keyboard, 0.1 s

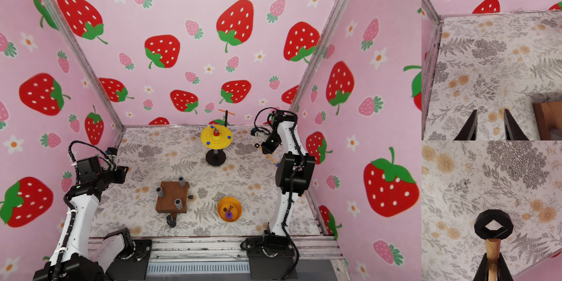R 283 746 544, -12 99 9, 66 1 75, 11. L -407 694 410, 6 66 74, 100 0 -8, 31. Camera 898, -1 77 64, 100 1 0

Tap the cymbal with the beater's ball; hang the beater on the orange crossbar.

R> a8 r8 w4 i1 j1 x7
